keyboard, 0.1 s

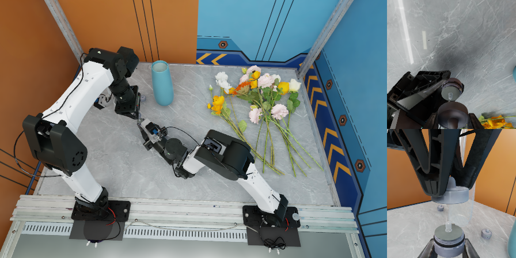R -180 711 441, -69 -15 70, 72 -12 68, 25. L -191 646 444, 14 99 0, -3 0 100, 29. Camera 837, 2 86 51, 100 -2 0

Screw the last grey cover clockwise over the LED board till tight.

R> x25 L> d1 f4 x14
